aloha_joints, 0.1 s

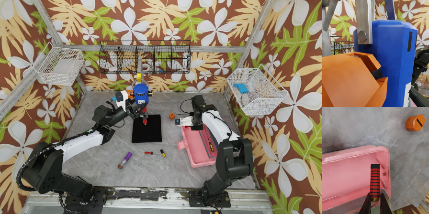R joints 9 92 74 -52 0 -84, 358 -246 122, 31 5 -95, 95 5 31, 13. L joints -27 84 48 56 30 -9, 349 29 352, 49 -82 29, -85 -52 -1, 62. Camera -127 -66 871, 64 1 -77, 2 -100 0
[-0.479, 1.472, 0.843, 0.976, 0.522, -0.157, 0.66, 0.162, 1.605, 1.290, -0.914, 0.001, -1.461, 0.14]

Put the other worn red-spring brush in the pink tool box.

[-0.479, 1.472, 0.843, 0.976, 0.522, -0.157, 0.53, 0.159, 1.635, 1.290, -0.982, 0.038, -1.472, 0.11]
